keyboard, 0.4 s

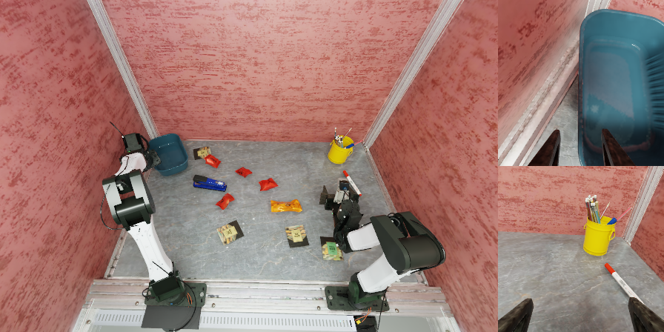R 359 761 494, 16 16 97, 98 -13 -14, 92. L -447 783 653, -18 78 60, 87 -16 47, 42. Camera 876, 0 78 63, 100 0 0

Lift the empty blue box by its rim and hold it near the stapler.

R> a2 f2 k1 q1 x1 L> a7 f25 w17 i1
